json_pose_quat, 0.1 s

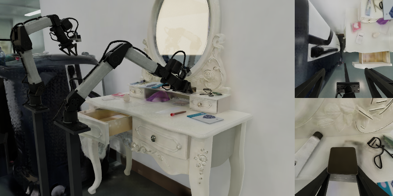R 628 -417 105, 86 -7 -51, -9 -100 0, 57. L 275 271 310, 50 -1 -87, 1 -100 2, 91. Camera -459 -1221 346, 68 71 -21, 72 -69 0
{"right": {"position": [0.628, -0.417, 0.105], "rotation": [0.022, 0.868, -0.037, 0.495], "gripper": 0.057}, "left": {"position": [0.275, 0.271, 0.310], "rotation": [0.008, 0.966, 0.005, 0.259], "gripper": 0.091}}

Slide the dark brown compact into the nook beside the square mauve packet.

{"right": {"position": [0.614, -0.414, 0.137], "rotation": [0.025, 0.868, -0.044, 0.495], "gripper": 0.046}, "left": {"position": [0.274, 0.271, 0.310], "gripper": 0.092}}
